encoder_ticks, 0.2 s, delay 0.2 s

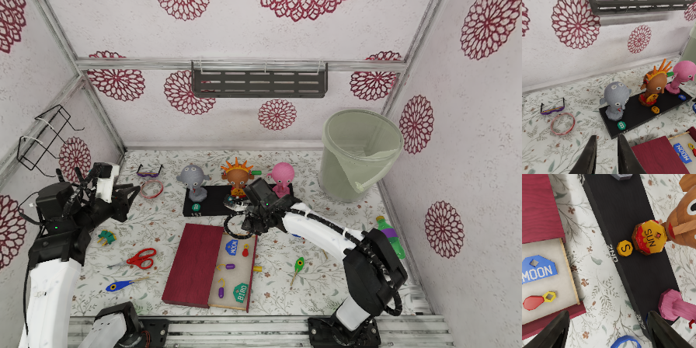R joints 41 93 68 -32 3 -32, 319 -39 136, 46 32 -83, 87 -35 35, 72. L joints 15 51 52 -27 36 15, 297 285 306, 86 -37 -34, -39 -92 1, 18. Camera -134 -58 887, 64 -1 -77, -1 -100 1
2511,3108,2817,1685,2080,1680,72,2224,2623,2644,1740,2454,2214,18

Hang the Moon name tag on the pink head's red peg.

2592,3306,3071,1361,2061,1700,70,2224,2623,2644,1740,2454,2214,18
